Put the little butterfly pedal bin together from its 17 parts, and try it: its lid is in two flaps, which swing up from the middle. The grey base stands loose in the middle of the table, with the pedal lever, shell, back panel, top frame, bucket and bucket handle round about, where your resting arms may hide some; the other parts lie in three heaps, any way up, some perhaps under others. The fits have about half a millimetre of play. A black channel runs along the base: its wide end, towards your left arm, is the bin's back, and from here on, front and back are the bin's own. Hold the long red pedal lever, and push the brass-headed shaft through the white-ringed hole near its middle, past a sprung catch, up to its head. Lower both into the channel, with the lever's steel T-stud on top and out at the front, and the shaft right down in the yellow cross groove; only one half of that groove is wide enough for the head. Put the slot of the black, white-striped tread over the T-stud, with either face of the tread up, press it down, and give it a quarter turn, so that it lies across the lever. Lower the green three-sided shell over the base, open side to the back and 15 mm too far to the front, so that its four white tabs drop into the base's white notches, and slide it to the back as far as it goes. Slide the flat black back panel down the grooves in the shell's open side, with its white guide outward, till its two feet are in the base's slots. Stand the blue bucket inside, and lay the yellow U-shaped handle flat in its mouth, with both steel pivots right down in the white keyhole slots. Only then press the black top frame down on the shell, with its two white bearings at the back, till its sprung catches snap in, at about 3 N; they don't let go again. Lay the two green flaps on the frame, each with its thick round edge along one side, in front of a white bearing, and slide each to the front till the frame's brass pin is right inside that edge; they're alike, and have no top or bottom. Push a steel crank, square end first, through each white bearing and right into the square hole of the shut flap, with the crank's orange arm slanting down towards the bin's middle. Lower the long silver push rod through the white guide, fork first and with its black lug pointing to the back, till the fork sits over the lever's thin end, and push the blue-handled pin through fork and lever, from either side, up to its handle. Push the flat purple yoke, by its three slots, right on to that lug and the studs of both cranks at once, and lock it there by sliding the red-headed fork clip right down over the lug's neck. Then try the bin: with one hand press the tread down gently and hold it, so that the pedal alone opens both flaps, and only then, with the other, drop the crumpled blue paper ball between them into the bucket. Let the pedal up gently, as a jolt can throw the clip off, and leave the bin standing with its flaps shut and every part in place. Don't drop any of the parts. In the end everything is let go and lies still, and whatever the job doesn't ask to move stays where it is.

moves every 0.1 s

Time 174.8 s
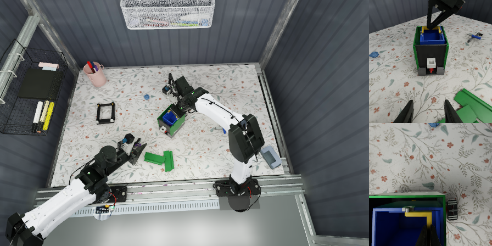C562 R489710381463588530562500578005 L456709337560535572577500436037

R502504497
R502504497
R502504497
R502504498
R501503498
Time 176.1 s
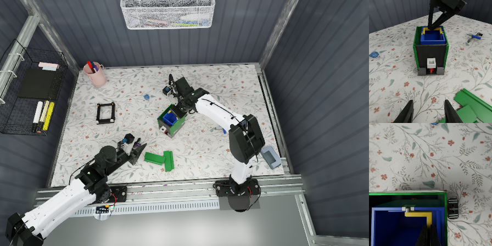C562 R490711380463588530562500578005 L456709337560535572577500436037

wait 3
R499502501
R500503501
R500504501
R500505501
R499505502
R499505502501500501495
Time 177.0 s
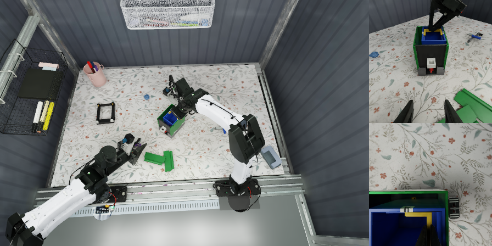C562 R490712379463588529562500578005 L456709337560535572577500436037

R499504502
R499503502
R499503502
R499503501
R499503502
R499503502
R499503502
R499503501
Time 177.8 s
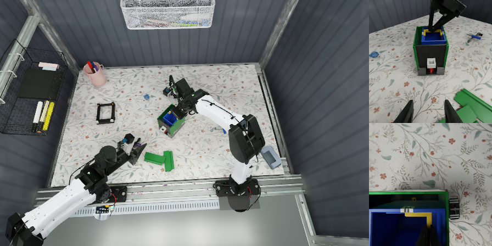C562 R490712380463588530562500578005 L456709337560535572577500436037

R498502500
R497500499500499500496
R496500500
R496500501
R496500502
R495501502
R494500503
R493500503
R493500503
R493500503
R493500503
R493500503
R494500502
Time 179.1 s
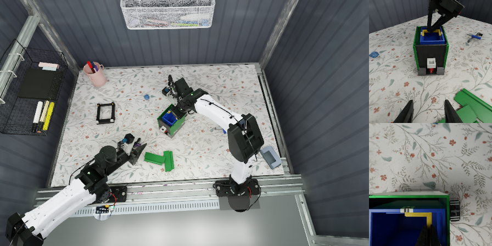C562 R489712380463588529562500579005 L456709337560535572577500436037

R497500501
hold
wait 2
R499500500500500500514
R500500500500500500509
R500500500500500500507
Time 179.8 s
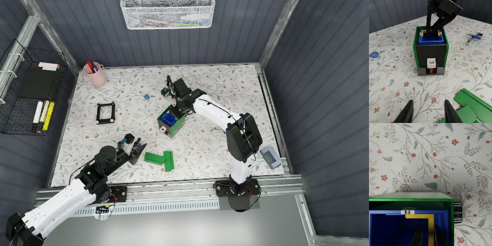C562 R488714380463588528561500579015 L456709337560535572577500436037

R501496501
R502495502
R501495502
R501495501
R502486502 L498500504496498499505
R501478501 L496499507493495499505
R502472500 L493498513488491498500
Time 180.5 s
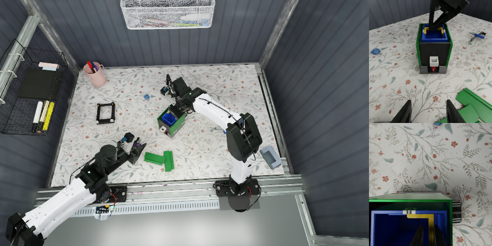C562 R487711380463588529561500579014 L455709339558538572579498438041

R503471496502500501500 L492494516484488497500
R509474487504501502500 L489494519482485495500
R512473479506501504500 L488497518480484495500
R516473469509502508500 L487500517480483495500
R516476464512502510500 L487502516480484495500
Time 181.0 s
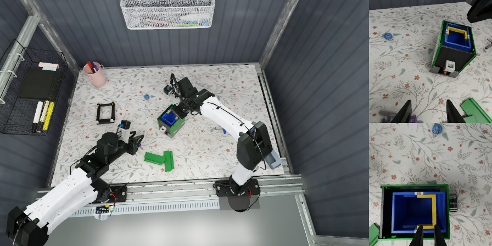C562 R492702374459584534563498578014 L451707346546551573588482457041

R511483474511502509500 L490502511485487496500
R510486477512502511500 L489502510486487496500
R511489477513502512500 L489503509485487496500
R511495476511502511500 L489499510488488496500
R512493475513502513500 L488499512487487496500
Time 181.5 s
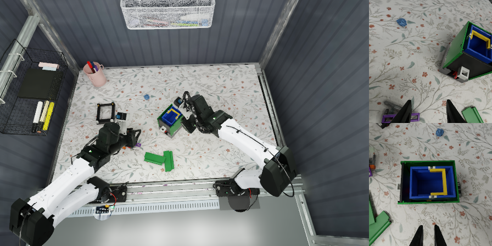C562 R499699362452576543564497577014 L447708351537561570593473474041

R512494476515503515500 L488502512486486496500
R511499479512502513500 L489502510487487497500
R511500480513502514500 L489502510487487496500
R511502481514503516500 L487503510486485496500
R510506483512502513500 L488503509488487497500
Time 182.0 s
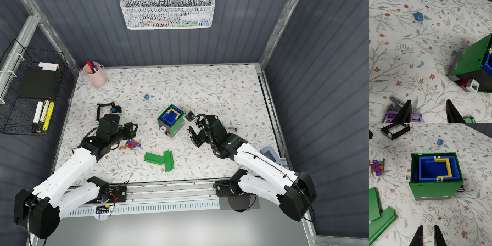C562 R507702349441560554566497575014 L442708357528570566594465497041

R510507484512502514500 L487504509487485496500
R509507486513502516500 L484505510485483496500
R510515484512502516500 L481505514484480495500
R509513486511502516500 L480506514483479495500
R503502495509502512500 L479508512483479495500
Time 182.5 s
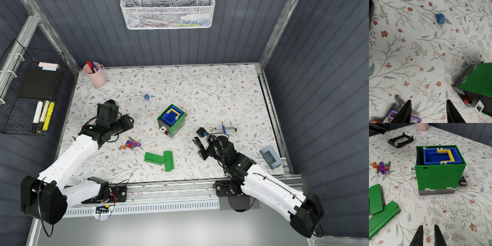C562 R512710341433543561567499574014 L436709364519578559589461523041

R500495501506502509500 L479509510482479495500
R498492504504501505500 L478510509482478495500
R498494503503501504500 L478510508483478495500
R499497502503501503500 L477511507483478495500
R499498502502501502500 L477512505483477495500
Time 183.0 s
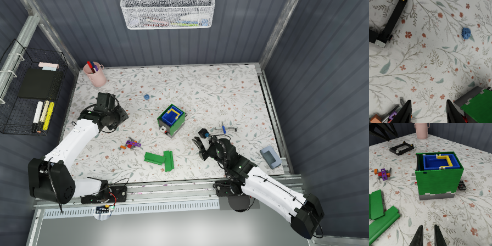C562 R512708342432538563568500573014 L429711370511586550577461550041

L477513505482477495500
L477514503482477495500
L476514502482477496500
R500502499 L475515500482477496500
R500502499 L475515499482477496500
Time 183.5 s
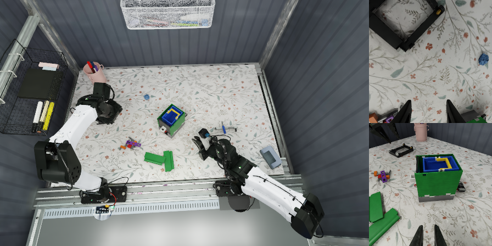C562 R512708342432536564568500573014 L418715376504593536554468578041

L475516498482476496500
L475517497482476496500
L475517495482476496500
L474517493482476496500
L474517492482476497500
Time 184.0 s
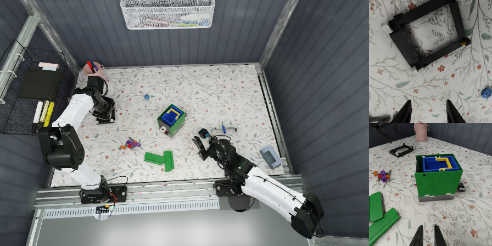C562 R512708342432536564568500573014 L408719380500597524527477594041

L475518490481476497500
L477518489481476497500
L484515486484482497500
L486514484485484498500
L488512483486486498500
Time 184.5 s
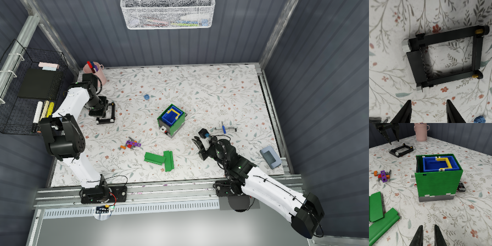C562 R512708342432536564568500573014 L400723381500599512502488599041

L487512486486487498500
L488512485487488498500
L493512484488491499500
L497513484489494499500
L499513485490496499500
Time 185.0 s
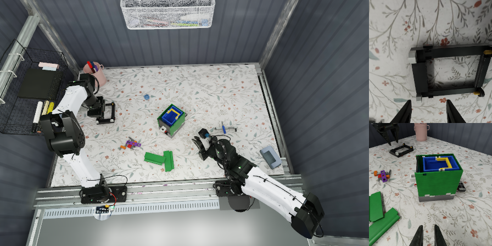C562 R512708342432536564568500573014 L396726381500600507491493599041

L498514485490496499500
L497514486491497499500
L498512486491497499500
L499510487492498499500
L500509487492498499500
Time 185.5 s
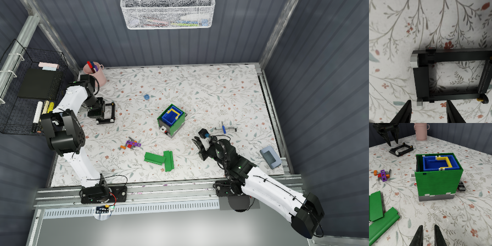C562 R512708342432536564568500573014 L395728381500600505489495599041

L500508487492499499500
L500508487492499499500
L500508487493499499500
L500506488493499499500
L500503490495499500500
L500502492496499500500
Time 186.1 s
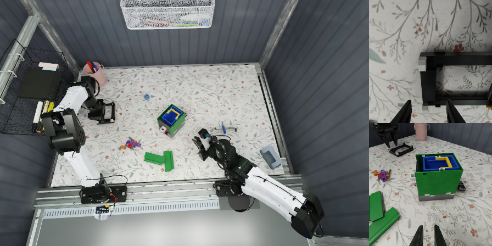C562 R512708342432536564568500573014 L395730379501600500488500599041

L500501496
L500500498
hold
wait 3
L499505502
L499509503
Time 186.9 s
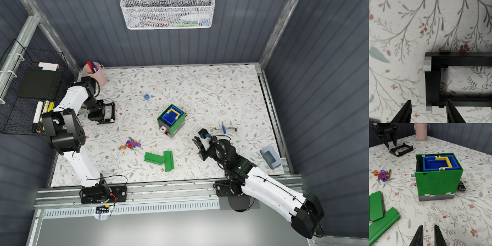C562 R512708342432536564568500573014 L396730378502600498487502599041

L499514504
L499516505
L499513504
L499512502
L499512502
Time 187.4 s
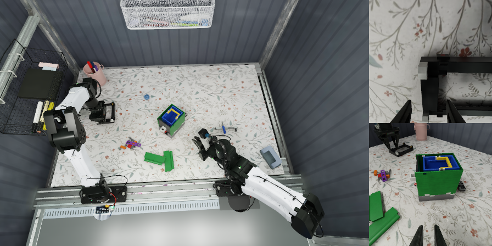C562 R512708342432536564568500573014 L396734379502600498487502599041

L500513501
L499512501
L499511501
L499511501
L500509501
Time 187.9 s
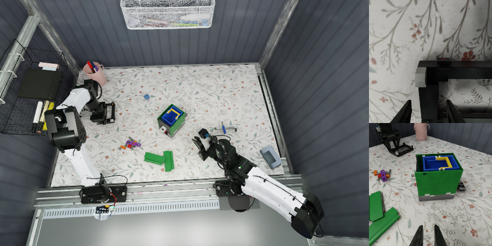C562 R512708342432536564568500573014 L396737379502600498487502599041

L500508500
L499506500
L499505500
L499504500
L499504500
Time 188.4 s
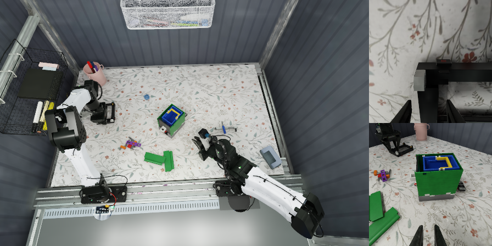C562 R512708342432536564568500573014 L396738379501600498487502599041

L500503500
L500502500
hold
hold
hold
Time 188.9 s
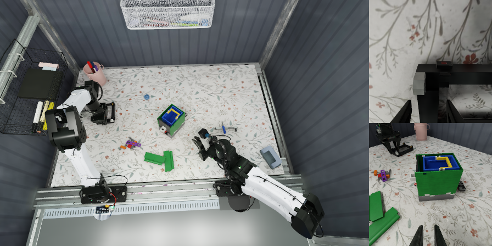C562 R512708342432536564568500573014 L395738379501600499487502599041

hold
L500500500500501500472
L500500500500501500472
L500500500500501500485
L500500500500500500492
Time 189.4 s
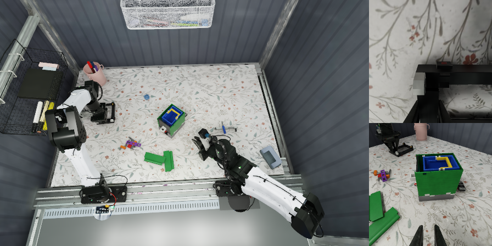C562 R512708342432536564568500573014 L395738379501600499487502599022

L500500500500500500492
L500500500500500500492
L500490500
L500480500
L507469499500502500490
L514459500501504500490
L530452497502508500490
L547447493503512500490
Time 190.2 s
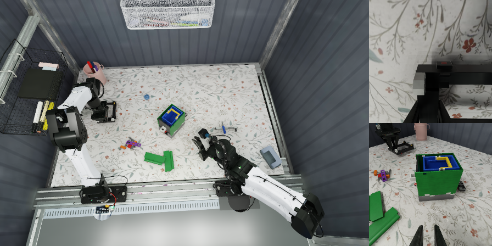C562 R512708342432536564568500573014 L400733378501600495493505600022

L551447488504514500490
L546450486505512499490
L537456486505509499490
L534460485504508499490
L535462483504509499490
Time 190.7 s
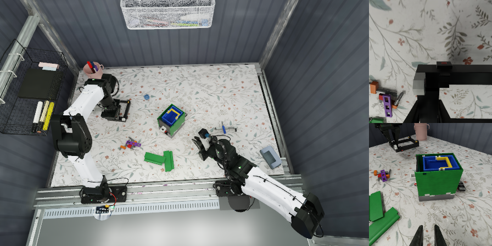C562 R512708342432536564568500573014 L418721373500600496511504599022

L538462483504510499490
L540461485505511498490
L539461487505510498490
L538461489505510498490
L540463491505510498490
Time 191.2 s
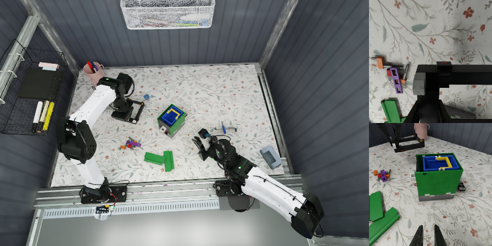C562 R512708342432536564568500573014 L435714369499600498528502596022

L541464493504510498490
L541467494504510498490
L542473495503510498490
L542482495501509499490
L542486495499509500490
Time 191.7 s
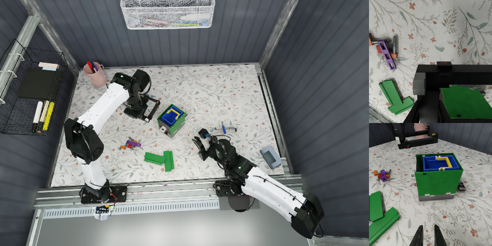C562 R512708342432536564568500573014 L453705368501600502544498590022

L542486494500509499490
L542485492501509499490
L541484490501509499490
L527486492500506499490
L523489492500505499490
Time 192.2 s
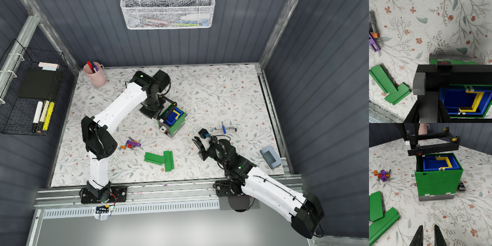C562 R512708342432536564568500573014 L469703367502600502556497583022

L520491489499504500490
L521491490500504499490
L523491491501504499490
L519491491501504499490
L513491495
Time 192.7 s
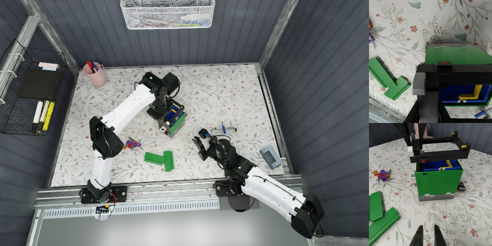C562 R512708342432536564568500573014 L477703364501600501561498579022

L507494496500500499490
L503497497499500500490
L503499497499500500490
L504501497498500501490
L505501497
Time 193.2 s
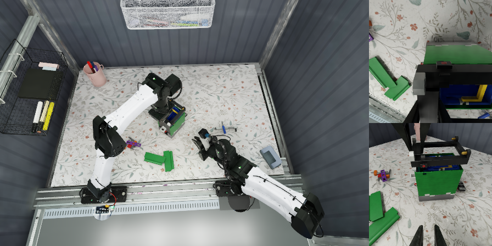C562 R512708342432536564568500573014 L478705364499600499562501579022

L505499497
L504495497
L503493498
L503493498
L503493498
L503493498
L502494498
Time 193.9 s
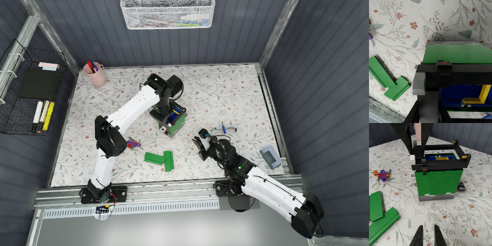C562 R512708342432536564568500573014 L479706363499600498562502579022

L502494499
L501495499
L500495499
L500497499
L500497499
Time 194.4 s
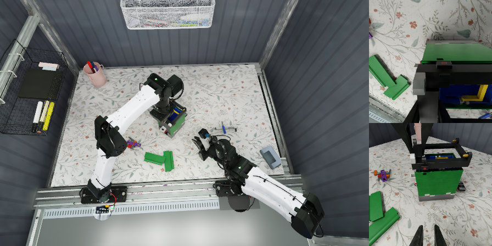C562 R512708342432536564568500573014 L479705363499600499562502579022

L500497499
L500498499
L500498499
L500498500
L500498500
L500498500
L500498500
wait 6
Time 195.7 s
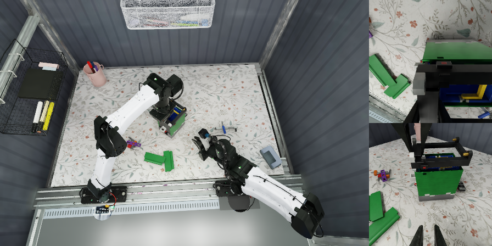C562 R512708342432536564568500573014 L479705363500600499562501579022

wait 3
L499503501
L498506502
L497508503499499500490
L498509503
L499510503
